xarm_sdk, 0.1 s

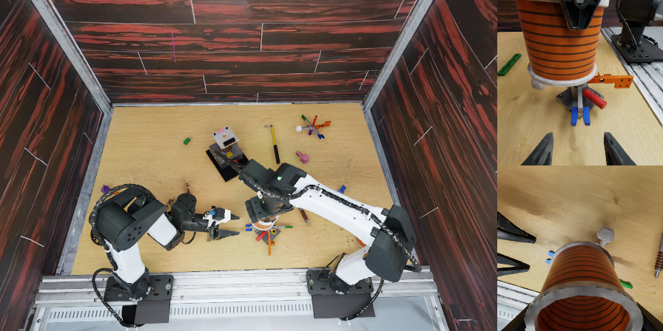R 185 -80 147, 9 9 -99, 32 -94 -6, 82. L 172 12 61, -3 -97 -25, -100 4 -1, 48. Camera -108 -8 936, 50 -3 -86, -3 -100 1
right.set_servo_cartesian([185.2, -80.4, 146.9, -176.8, -6.3, 18.5])
right.set_gripper_position(750)
left.set_servo_cartesian([172.3, 11.6, 61.4, -177.5, -75.4, -94.5])
left.set_gripper_position(439)

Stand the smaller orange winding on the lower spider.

right.set_servo_cartesian([168.9, -96.4, 133.8, -179.5, -0.6, 18.7])
right.set_gripper_position(374)
left.set_servo_cartesian([172.2, 12.3, 55.5, -179.4, -74.9, -91.2])
left.set_gripper_position(438)
